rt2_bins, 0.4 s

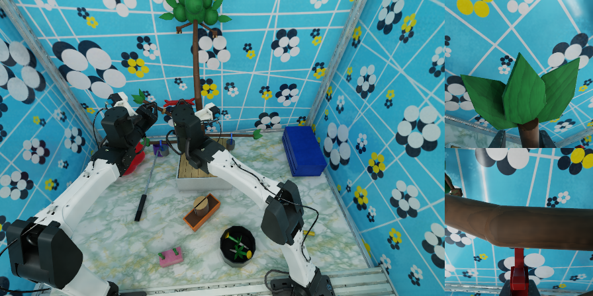R 506 52 413, 99 13 3, 3 -4 -100, 11. L 527 163 389, 97 -25 -6, -13 -68 72, 26. Camera -65 -43 839, 65 -4 -76, -7 -100 -1

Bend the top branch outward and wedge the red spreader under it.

0 128 123 120 126 130 128 255 128 128 128 128 128 128 184
